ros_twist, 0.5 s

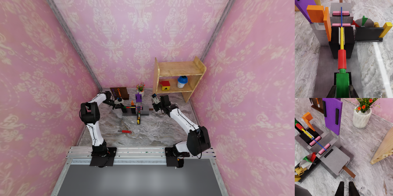R 362 -113 201, 58 51 -64, 66 -75 -1, 8. L 394 201 107, -1 -80 -61, -100 -1 2, 18. Camera -111 -54 898, 62 0 -79, 0 -100 0

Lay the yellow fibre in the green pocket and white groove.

right_twist: {linear: {x: 0.000, y: 0.000, z: 0.000}, angular: {x: 0.00, y: 0.00, z: 0.00}}
right_gripper: {position: 0.007}
left_twist: {linear: {x: -0.001, y: 0.000, z: 0.002}, angular: {x: 0.00, y: -0.02, z: 0.00}}
left_gripper: {position: 0.032}
